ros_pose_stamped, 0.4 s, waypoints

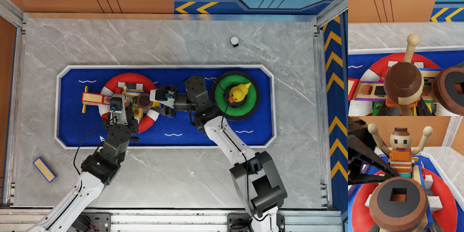R 427 68 83, 7 96 -26, 100 -7 0, 47. L 406 144 104, 85 -4 -53, -4 -100 1, 31. Camera 301 -10 860, 10 -1 -100, 1 -100 1
right_pose: {position: {x: 0.4269, y: 0.0682, z: 0.0830}, orientation: {x: -0.582, y: -0.540, z: -0.446, w: 0.414}}
right_gripper: {position: 0.0469}
left_pose: {position: {x: 0.4063, y: 0.1438, z: 0.1035}, orientation: {x: 0.874, y: -0.015, z: 0.486, w: 0.014}}
left_gripper: {position: 0.0309}

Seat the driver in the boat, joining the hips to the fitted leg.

right_pose: {position: {x: 0.3975, y: 0.0777, z: 0.0808}, orientation: {x: -0.559, y: -0.555, z: -0.410, w: 0.460}}
right_gripper: {position: 0.0013}
left_pose: {position: {x: 0.4226, y: 0.1447, z: 0.1302}, orientation: {x: 0.837, y: -0.011, z: 0.546, w: 0.037}}
left_gripper: {position: 0.0000}
